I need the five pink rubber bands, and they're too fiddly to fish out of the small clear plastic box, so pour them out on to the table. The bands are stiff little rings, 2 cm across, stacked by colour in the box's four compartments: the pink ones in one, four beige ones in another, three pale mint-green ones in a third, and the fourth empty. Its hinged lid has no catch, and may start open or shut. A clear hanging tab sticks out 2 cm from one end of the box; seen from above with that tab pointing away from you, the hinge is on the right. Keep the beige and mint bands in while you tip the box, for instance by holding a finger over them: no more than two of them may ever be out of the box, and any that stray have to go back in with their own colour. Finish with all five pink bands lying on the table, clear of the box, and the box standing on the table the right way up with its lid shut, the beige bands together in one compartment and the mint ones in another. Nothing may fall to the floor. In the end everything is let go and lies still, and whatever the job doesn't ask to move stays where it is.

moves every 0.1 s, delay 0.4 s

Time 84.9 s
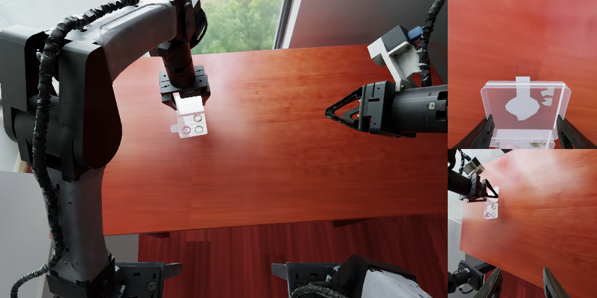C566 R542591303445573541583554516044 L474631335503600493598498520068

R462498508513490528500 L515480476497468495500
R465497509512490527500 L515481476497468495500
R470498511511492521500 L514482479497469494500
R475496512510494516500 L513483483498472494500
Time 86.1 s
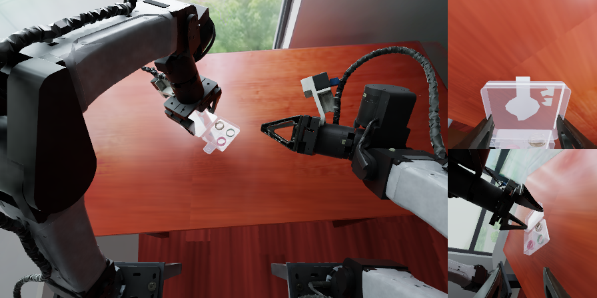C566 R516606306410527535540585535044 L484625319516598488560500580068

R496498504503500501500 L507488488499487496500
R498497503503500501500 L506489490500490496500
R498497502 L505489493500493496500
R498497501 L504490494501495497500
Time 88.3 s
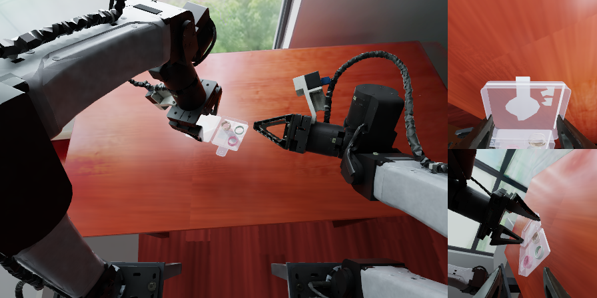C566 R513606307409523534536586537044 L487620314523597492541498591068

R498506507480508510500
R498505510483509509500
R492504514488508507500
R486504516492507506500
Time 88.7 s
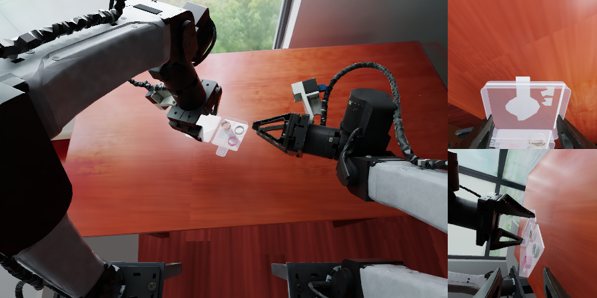C566 R512609308409523534530594517044 L487620314523597492541498591068

R478504516496505504500
R477501515499504503500
R479498514502503502500
R487494515503503501500
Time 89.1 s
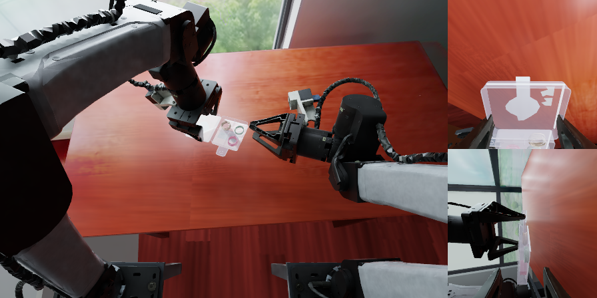C566 R510614309409523535523597496044 L487620314523597492541498591068

R489492515504502501500
R490492514504502501500
R489495511504501501500
R490496510503500501500
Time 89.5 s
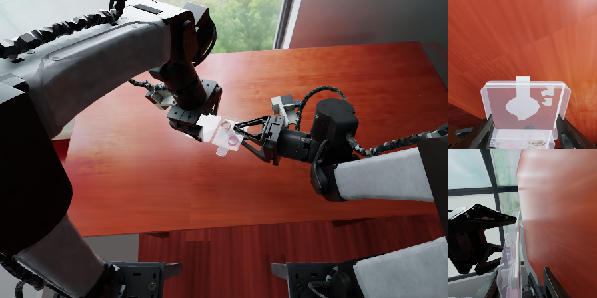C566 R503618310409524534521597489044 L487620314523597492541498591068

R492495511503500501500
R492493511504500501500
R494493509504500501500
R494494508504500501500
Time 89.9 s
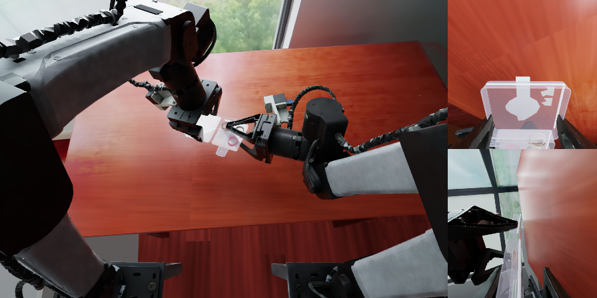C566 R499618311409524534521597489044 L487620314523597491541498591068

R495494509503501501500
R495494509504501501500
R497493509504501501500
R499492508504501500500
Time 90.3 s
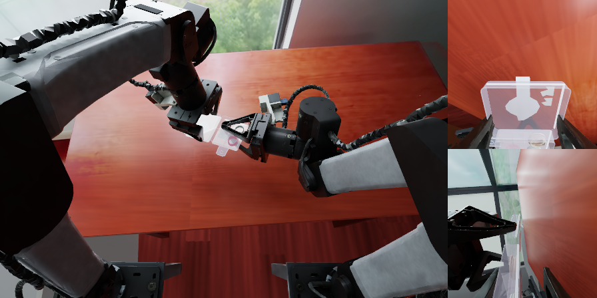C566 R496619312408523533521597489044 L487620314523597492541498591068

R499492508504501500500
R499492508504501500500
R499492508504501501500
R499493506503500500500
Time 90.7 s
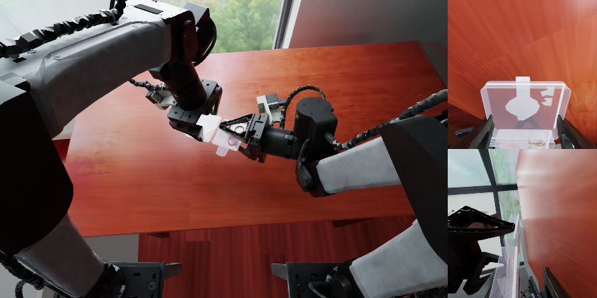C566 R495619312408523533521597489044 L487620314523597492541498591068

R500495503
R500497502
hold
hold
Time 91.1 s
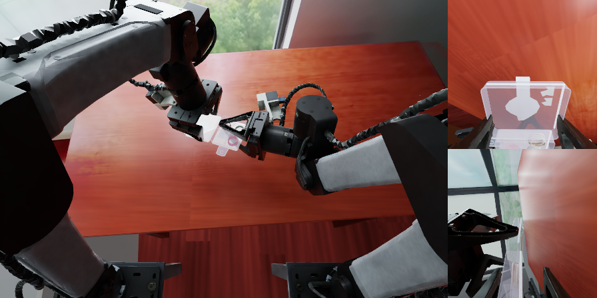C566 R495618313409523534521597490044 L487620314523597492541498591068

hold
hold
R500498500
hold
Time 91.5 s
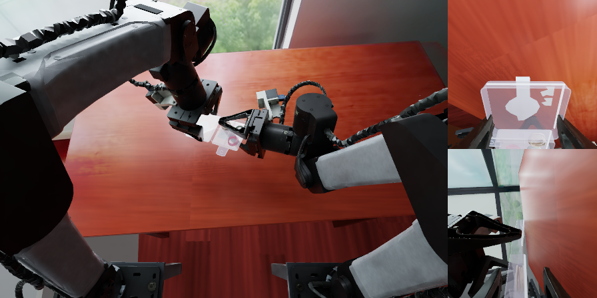C566 R495618314409523534521597491044 L487620314523597492541498591068

hold
hold
L500501501500503500500
R500501500 L500501503501507500500
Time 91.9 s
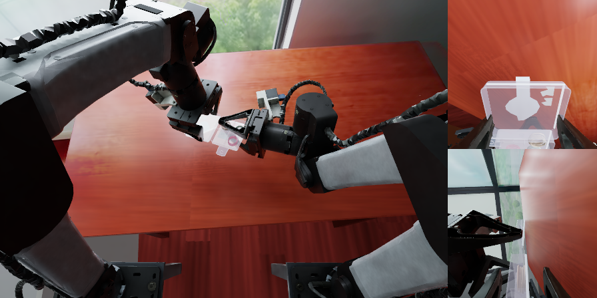C566 R495618314409523534521597492044 L487620314523597492541498591068

R500502500 L501503507502514499500
R500503500500500499500 L502504509503520498500
R500505500 L503505511504524497500
R500506500499500498500 L504505510504527496500
R500507500 L505504509505528496500
R501508500498501497500 L507503509505529495500
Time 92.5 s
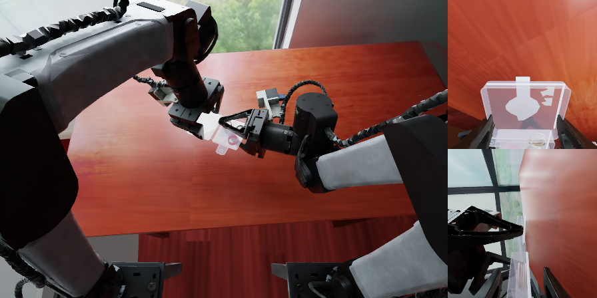C566 R495618314409523534521597492044 L488621316523597492548496588068

R501508500498501497500 L508502508505529495500
R500509500497501497500 L510502508505529495500
R500507500498500497500 L511502505505529495500
R500507500 L511502504505529495500
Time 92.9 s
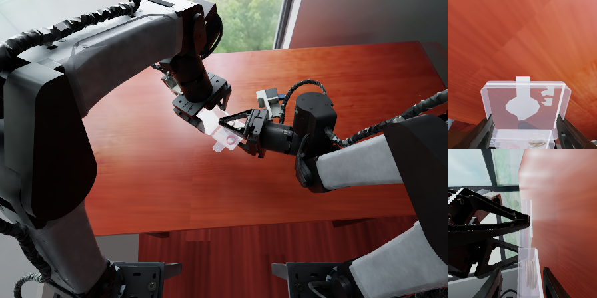C566 R495618314409523533522597492044 L490622320523597491568491573068

R500507499 L513502502505529495500
R500507499499500498500 L514501501505529495500
R500507499 L511501499504522496500
R500507499498501498500 L509501498503519496500
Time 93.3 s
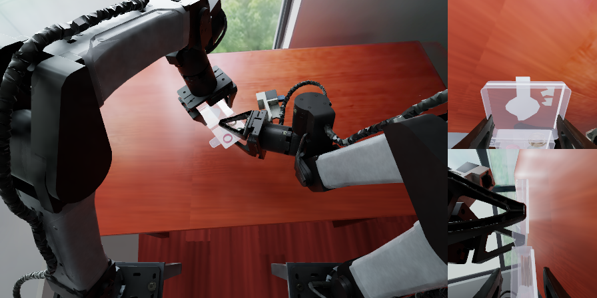C566 R495620314409526533524597491044 L492623323525596490582485555068

R499507499498501498500 L508500498503517496500
R499507499498501498500 L510500499503518496500
R499507499 L509500499503515496500
R499507499 L509500498503515496500
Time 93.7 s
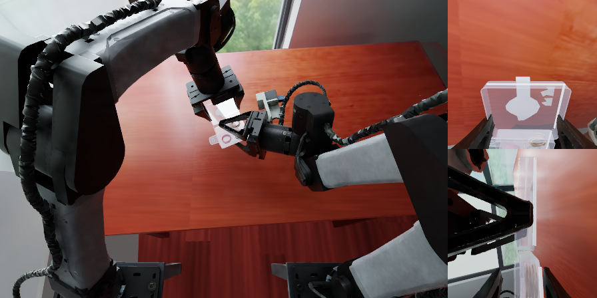C566 R495620314410527533525596491044 L496624325526596489593479531068

R499507499498500498500 L509500498503515496500
R499507499 L507500499502512497500
R499506499 L506500499501508497500
R499505499 L504501499500505498500
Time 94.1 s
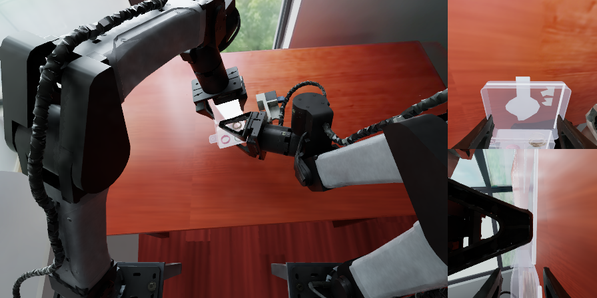C566 R495621314410528533526596490044 L498624325526596488596476515068

R499505499 L502501499500503498500
R499504499 L502501499
R500503500 L502501499
R500503500 L502501499
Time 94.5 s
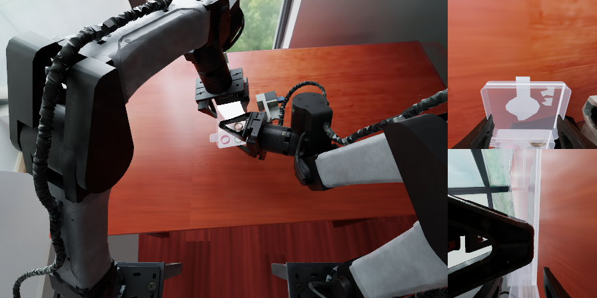C566 R495622314410529533527596489044 L500624325527596488596474505068

R500503500
R500502500
R500502500
R500502500
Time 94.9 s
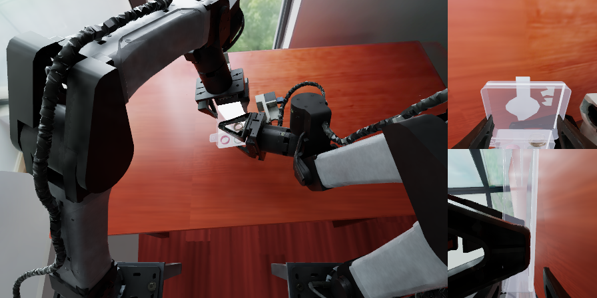C566 R495622314410530533528595489044 L500624325527595488596473503068

R500503499
R500502499
hold
L499501499
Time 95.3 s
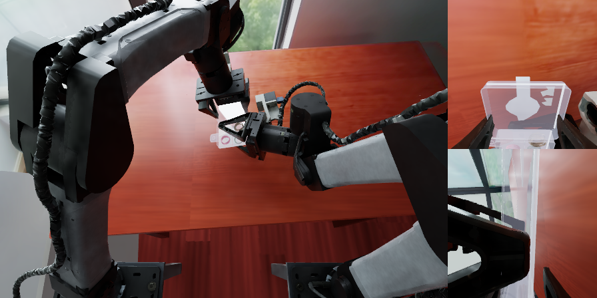C566 R495622314411530533528595489044 L500623325528595487596472502068

hold
hold
hold
R501500500500500500495
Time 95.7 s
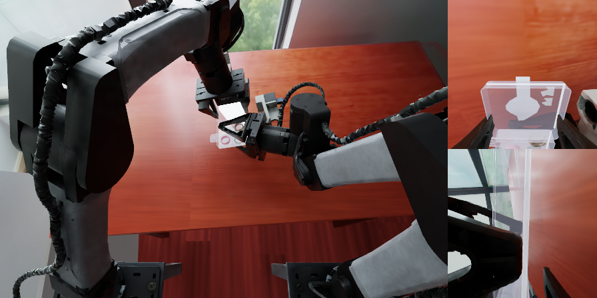C566 R495623314411530533528595488044 L500624325528595487596472502068

R502501501500500500495
R502501501500500500493
R502501501500500500493
R502500500500500500493
R501500500500500500493
R501500500500500500493
R500500500500500500493
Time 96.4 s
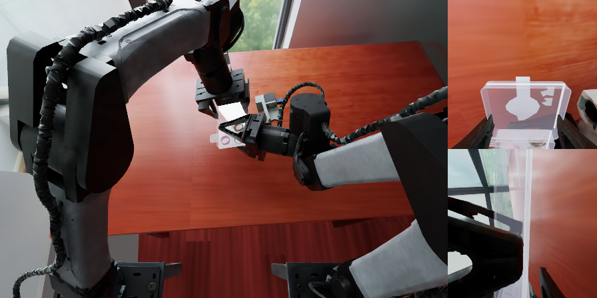C566 R495623314411531533528595488036 L500624324528595487596472502068

R500500499500500500493
R500500499500500500493
R500500500500500500493
R501500500500500500493
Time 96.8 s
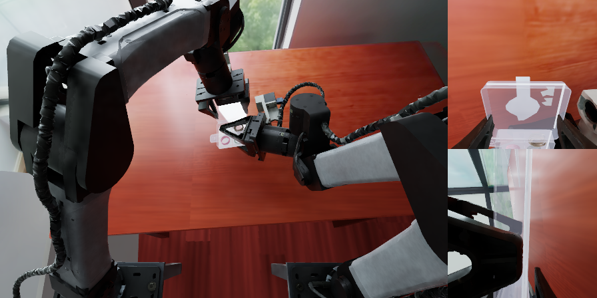C566 R495623314411531533528595489027 L500624324528595487596472502068

R500500499500500500493
R500500499500500500494
R500500499500500500495
hold
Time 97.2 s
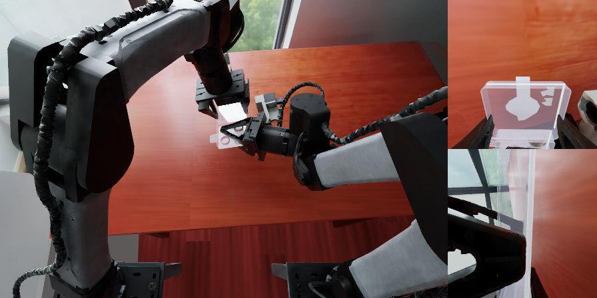C566 R495623314411531533528595489015 L500624325528595487596473502068

L501499500499500500514
R500499500500500500506 L501499500499500500512
L501499500500500500508
hold
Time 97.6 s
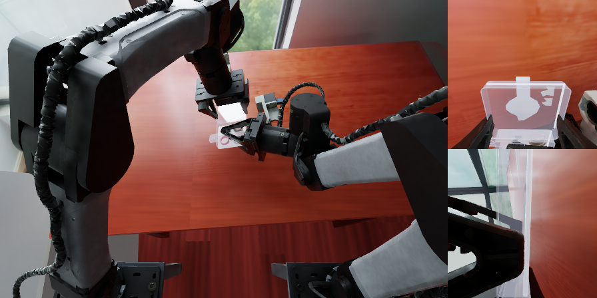C566 R495623314411531533529595488011 L500624325527595487596473502068

L500498501
L500498501
L499494503
L497490504
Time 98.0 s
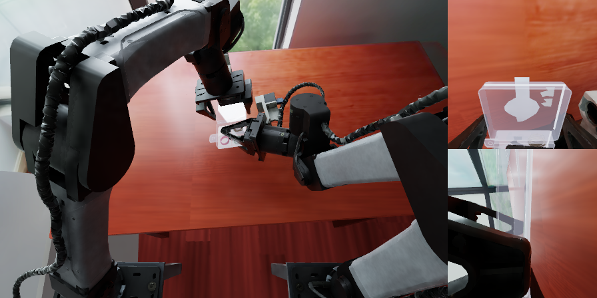C566 R495623314411531533529595488011 L500624324528595486596472502080

L489484507
L481482507
L469486505
L457491503
L456495499
L454495495
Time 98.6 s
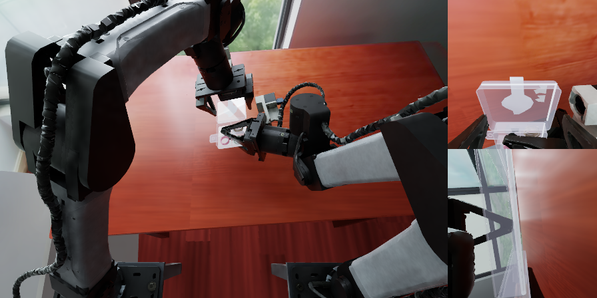C566 R495623314411531533529595488011 L500620326528595488596472502080

L455490494501503500500
L454486495503503499500
L452485496503503499500
L452487496503504499500
